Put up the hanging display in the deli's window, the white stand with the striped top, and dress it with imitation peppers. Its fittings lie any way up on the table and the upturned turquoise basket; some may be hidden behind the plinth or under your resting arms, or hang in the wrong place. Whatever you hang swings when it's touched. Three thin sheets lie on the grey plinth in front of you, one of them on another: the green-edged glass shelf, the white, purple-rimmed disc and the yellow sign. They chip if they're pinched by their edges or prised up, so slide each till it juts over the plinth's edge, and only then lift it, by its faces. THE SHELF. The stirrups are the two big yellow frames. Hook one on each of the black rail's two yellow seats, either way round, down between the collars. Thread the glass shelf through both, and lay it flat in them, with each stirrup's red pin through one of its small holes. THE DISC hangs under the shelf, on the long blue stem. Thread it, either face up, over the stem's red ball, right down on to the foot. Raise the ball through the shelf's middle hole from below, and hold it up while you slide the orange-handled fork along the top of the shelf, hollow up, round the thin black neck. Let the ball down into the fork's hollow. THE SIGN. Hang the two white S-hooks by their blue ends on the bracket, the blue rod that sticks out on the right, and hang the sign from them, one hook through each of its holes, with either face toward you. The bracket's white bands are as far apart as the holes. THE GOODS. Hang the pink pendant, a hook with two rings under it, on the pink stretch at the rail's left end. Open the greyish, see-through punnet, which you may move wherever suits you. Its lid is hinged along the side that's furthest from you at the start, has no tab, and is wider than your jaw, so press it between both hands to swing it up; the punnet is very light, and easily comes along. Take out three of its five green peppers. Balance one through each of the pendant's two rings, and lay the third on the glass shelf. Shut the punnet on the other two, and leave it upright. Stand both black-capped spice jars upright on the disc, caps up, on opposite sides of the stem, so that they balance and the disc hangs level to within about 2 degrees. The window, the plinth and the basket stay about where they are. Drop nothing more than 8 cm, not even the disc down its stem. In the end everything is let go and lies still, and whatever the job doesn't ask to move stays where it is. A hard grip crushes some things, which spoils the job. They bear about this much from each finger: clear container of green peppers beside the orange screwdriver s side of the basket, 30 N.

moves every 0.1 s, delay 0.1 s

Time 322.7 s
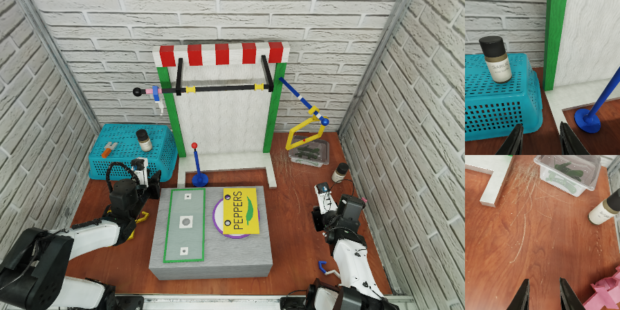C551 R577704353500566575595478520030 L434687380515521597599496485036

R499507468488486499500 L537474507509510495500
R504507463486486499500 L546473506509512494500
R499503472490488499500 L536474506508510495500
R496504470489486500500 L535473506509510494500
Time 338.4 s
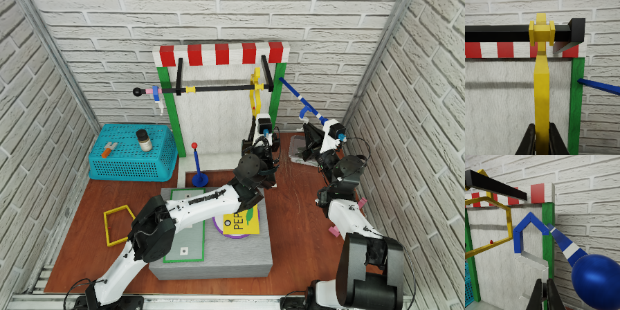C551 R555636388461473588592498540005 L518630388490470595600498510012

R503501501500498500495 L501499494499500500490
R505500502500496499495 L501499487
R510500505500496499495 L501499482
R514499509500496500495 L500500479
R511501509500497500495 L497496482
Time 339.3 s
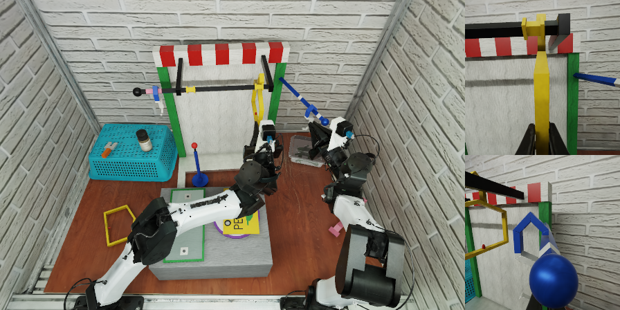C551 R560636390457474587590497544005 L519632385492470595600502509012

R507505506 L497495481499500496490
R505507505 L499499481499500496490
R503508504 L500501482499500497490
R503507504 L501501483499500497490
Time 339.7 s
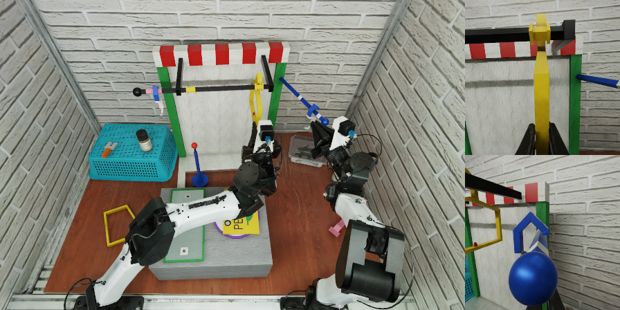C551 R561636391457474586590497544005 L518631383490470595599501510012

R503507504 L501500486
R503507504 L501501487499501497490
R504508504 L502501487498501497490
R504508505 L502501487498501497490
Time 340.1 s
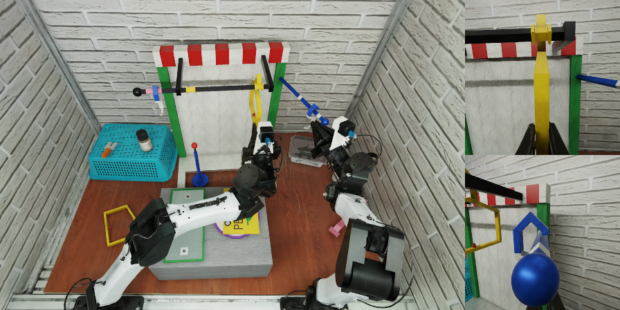C551 R561636390456473586590496544005 L518631383490470595599501511012

R503508504 L502501488498501497490
R501504502 L502501489
L498500497
L497500502
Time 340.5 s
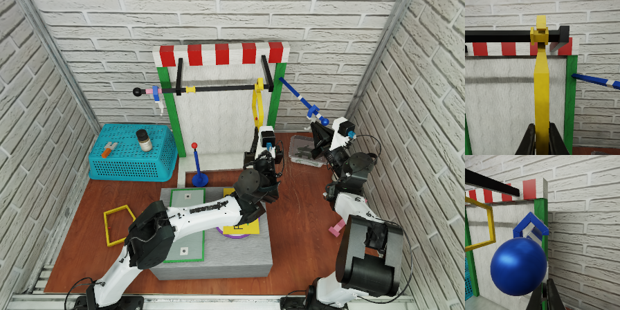C551 R562638392457474586590497544005 L519631379491471595600498509012

L497500502
L498500502
L498500501
L498500502
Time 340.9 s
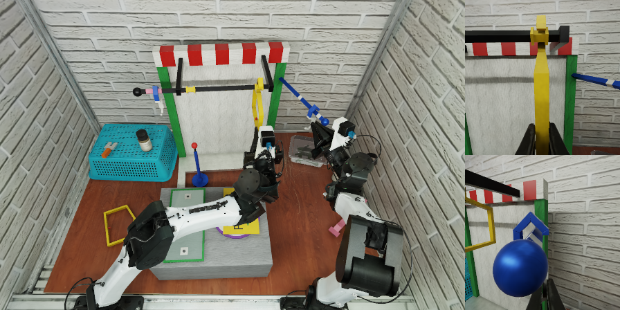C551 R562638392457473586590497544005 L519631379491471595600498509012

L498500502
L498500501
L498500501
L498500501
L498500501
L498499501
L498500501
L499500501
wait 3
R501502500 L499500501
R501503500 L498500500
R502503500 L498500499
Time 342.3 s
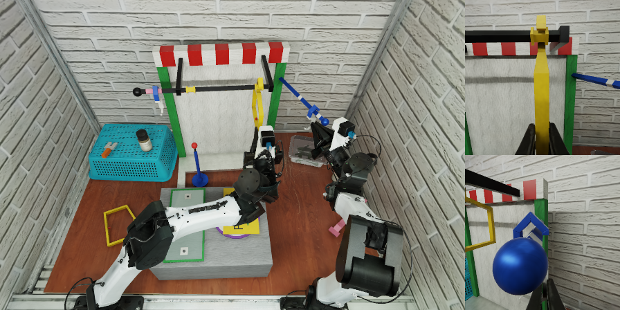C551 R562638391457474586590497544005 L519631379491472595600499509012

R502503500501501500495 L498500498
R502504501 L498500499
R502505501 L498500499
R502505501 L498502500
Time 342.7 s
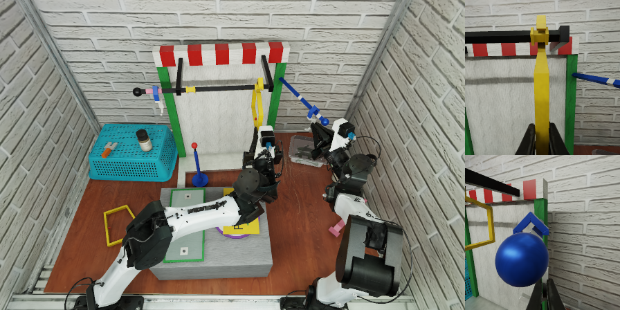C551 R562639391457473586590497544005 L519631379492472596600500509012

R502505502 L499505500
R502505502500500501514 L499507500
R501505502499500501511 L499509500
R504506497499500501508 L499509500
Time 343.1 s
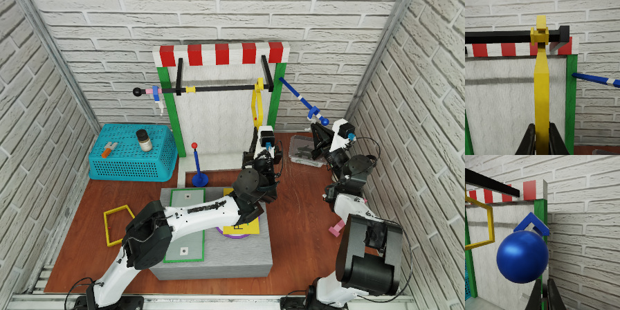C551 R562639391457472586590497543011 L519631379492471595600500508012

R506506492 L499509499
R508506487 L499508499
R507502484 L499508499
R503496486 L500508499
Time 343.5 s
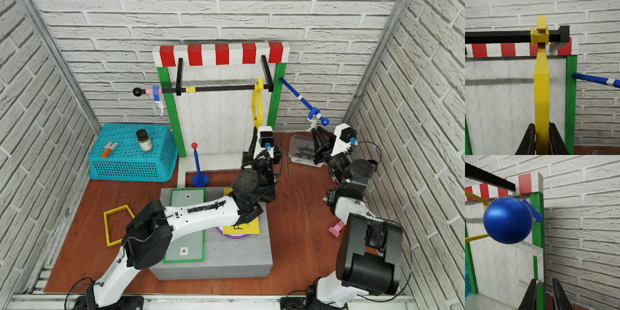C551 R565643390459474588591500542016 L519631379492470595600500508012

R501491485504499498500 L500508499
R499489485504498498500 L500508499
R500492485503499498500 L499508499
R501492486503499499500 L499508499
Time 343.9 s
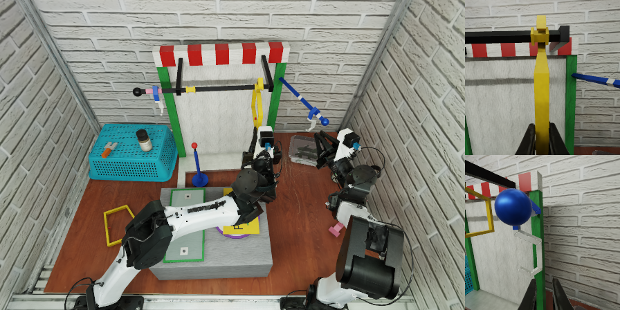C551 R566644387459474588591499542016 L519631379492470595600500508012

R501493487503499499500 L500508499
R501494488503499499500 L500508499499498498490
R501493489503499499500 L500508499499498498490
R499492491503498498500 L500508499499498498490
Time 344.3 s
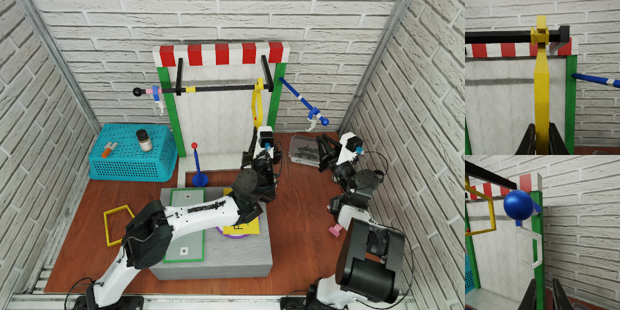C551 R568645384459474588591500542016 L519631379493470595600500508012

R498491493503498498500 L500507499
R497491494502499499500 L500507499
R497491495 L500507499
R497492495 L500507499
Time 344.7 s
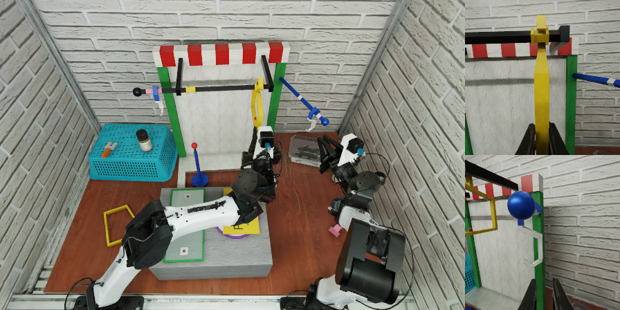C551 R568645383459474587590499543016 L519631379492470595600501508012

R498493496 L500507499
R498496498 L500507499499498498490
L500507499499498498490
L500507499499498498490
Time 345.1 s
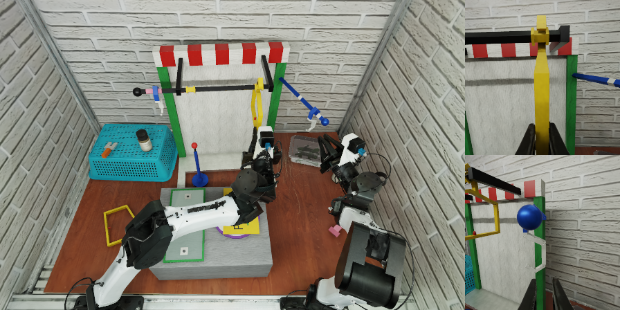C551 R567642382458472587590497543016 L518631379492470595600501508012

L500507499499498497490
L500507499499499497490
L500507499499499497490
L500507499499499497490
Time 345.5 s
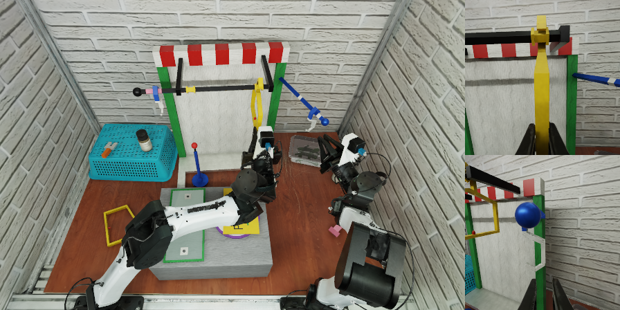C551 R567643382458473587590498543016 L518631379492470595600501509012

L500507499499499497490
L500505499499499497490
L500502498499499497490
L500499498499499497490
L499497497500499497490
L499497498500499497490
L499497498500499497490
L499499498500499497490
L500501498500499497490
L499503498500499497490
L500505498500499497490
L500507498500499497490
L500509498500499497490
L500509498500499496490
L500509498499499496490
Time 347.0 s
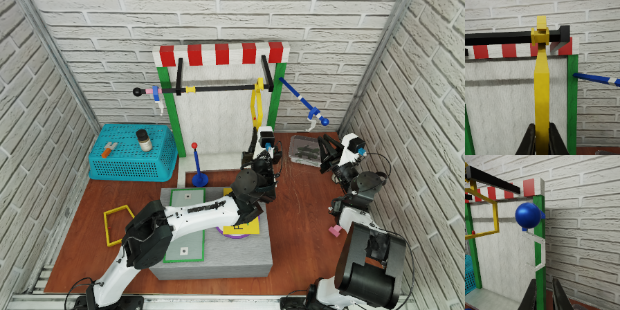C551 R567643382458473587590498543016 L518631379492470595600502509012

L500509498499499496490
L500509498499499496490
L500509498499499496490
L500509498499499496490
L500509498499499496490
L500509498499499496490
L500509498499499496490
L500509498499499496490
L501509498499499496490
L500509498499499496490
L500509498499499496490
L501508498499499496490
L501506498499499496490
L502505498499499496490
L502503498499499496490
L502501498499499496490
L503500498500499496490
L503498498500499496490
L503497498500499496490
L503497498500499496490
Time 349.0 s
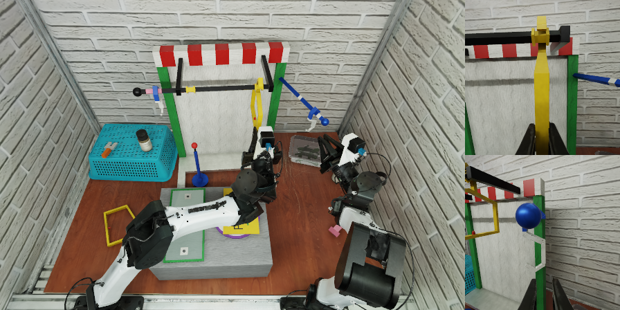C551 R567643382458473587590498543016 L518631379492470595600501509012

L503497498500499497490
L502499498500499497490
L504498501
L503497504503502499490
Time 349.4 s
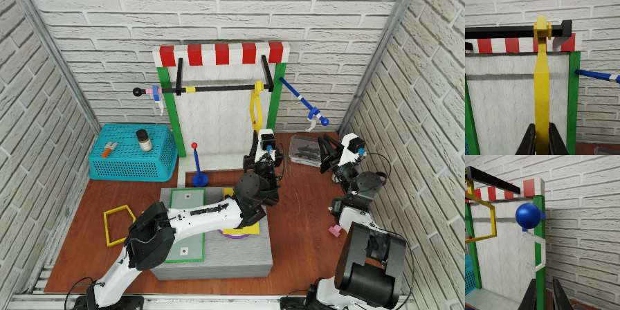C551 R567643382458473587590498543016 L518633377488473596599500512012

L503499504503502499490
L503501504503502499490
L503503504503502499490
L503503504503502499490
L503502504503502499490
L503502504
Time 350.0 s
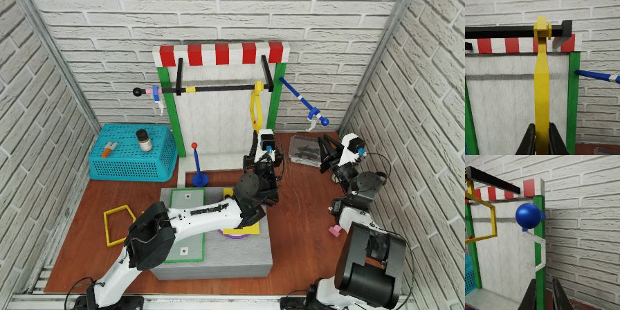C551 R567643382458473587590498543016 L518633377489472595599499512012

L503502504
L503502504
L503502504
L502502503
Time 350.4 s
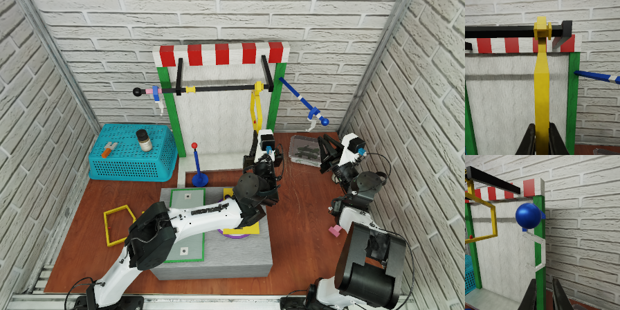C551 R567643382458473587590498543016 L519633377489471595599498511012

L502501503
L502501502
L502501501
L502501501
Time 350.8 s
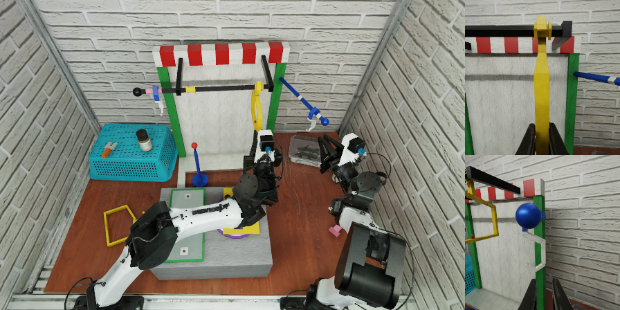C551 R567643382458473587590498543016 L519633378489470595599497510012

L502501501
L502501501
L502501500
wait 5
L501501501499500501514
L501501501499500501511
L501501501499500501509
L503497500
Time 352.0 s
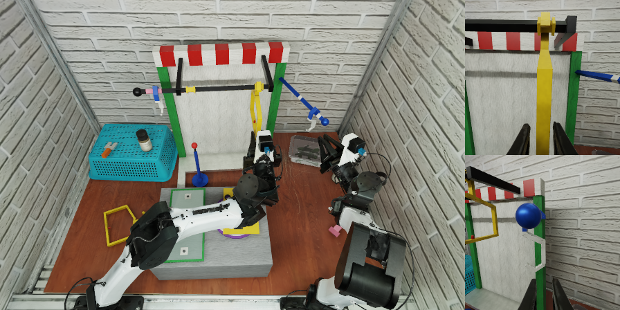C551 R567643382458473587590498543016 L518635378488472595599496512022

L503494499
L502493499
L502494494
L502495489
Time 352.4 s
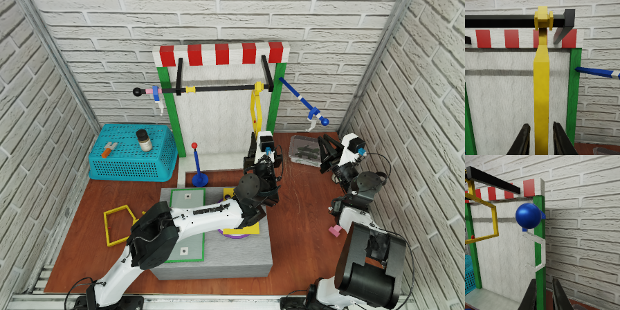C551 R567643382458473587590498543016 L519636378488473595599497512022

L502496484
L502497479
L500499482
L498499484
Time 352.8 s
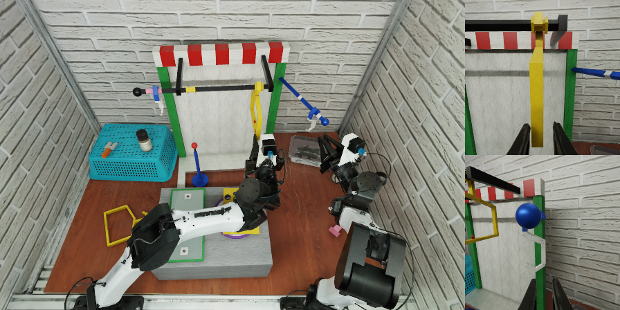C551 R567643382458473587590498543016 L520636375490472595599498510022

L495498487
L494498487
L495498486
L495498485
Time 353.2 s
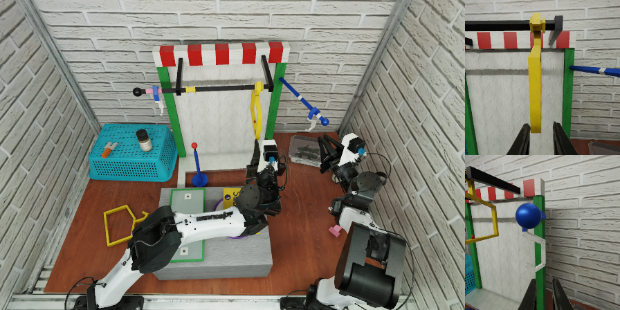C551 R567643382458473587590498543016 L521637372490471595599499510022

L495497486
L494497487
L494496490
L494495493
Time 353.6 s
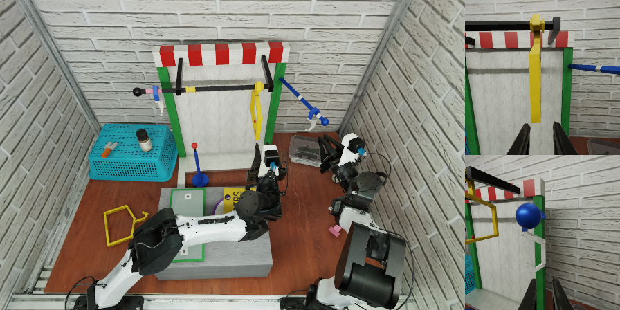C551 R567643382458473587590498543016 L521638369490471595599498510022

L494494494
L494495495
L495495495
L495495495
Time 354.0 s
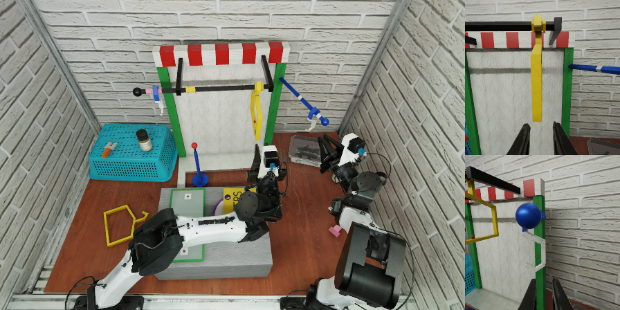C551 R567643382458473587590498543016 L521638369490471595599498510022

L495494495
L496492496
L496490497
L496490499
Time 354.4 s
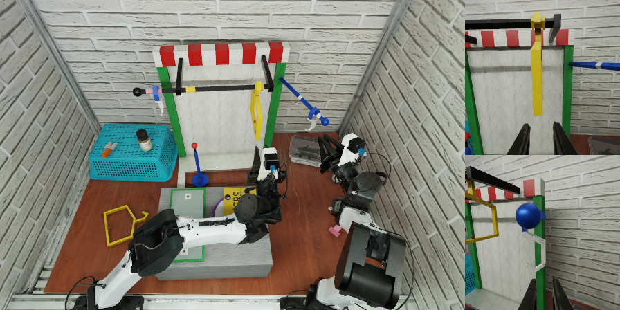C551 R567643382458473587590498543016 L520638368490471595599499511022

L497494500
L499498500
hold
L501503501
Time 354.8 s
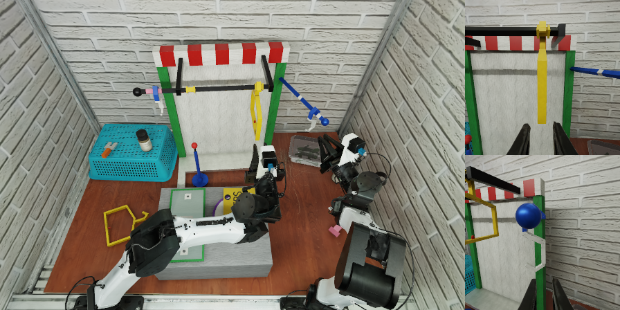C551 R567643382458473587590498543016 L519636367489471595599497511022

L501502501
L501502501
L501502501
L501502501
L501502501
L501502501
L501502501
R499497498499501496506 L488496503498500501510
R497494496497502492506 L474491506496500501510
R496493495496503490500 L466485506496500500506
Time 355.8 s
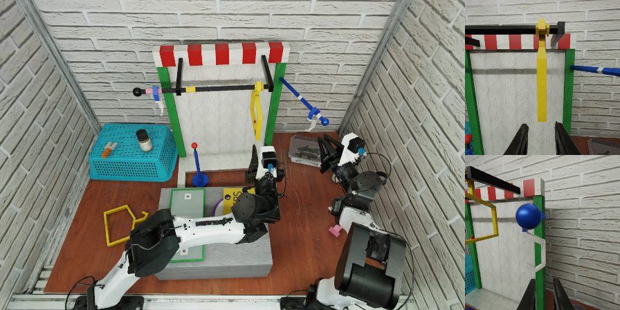C551 R567642382459473587591497542019 L519637367490472596599500510029

R495495495494503489505 L459475508496500496500
R496503497492504489505 L456475510496500496500
R497509499489504490500 L460484510496500498500
R496510499489504490500 L463489509495501500500
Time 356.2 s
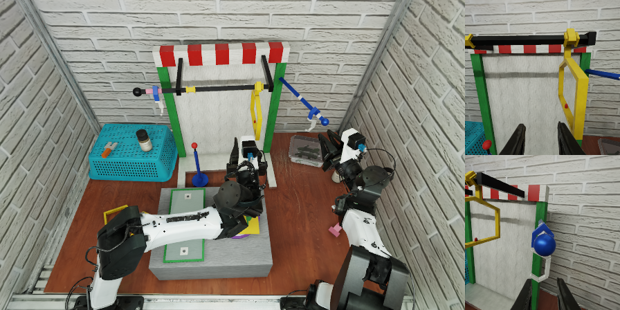C551 R566636379459479589591485538025 L503629369488477597599498512032

R496508498489504490500 L465492509495502500500
R496508498490504491500 L467493508495502501500
R497508498490504491500 L465491508495502500500
R497509498490504491500 L464491507495502500500
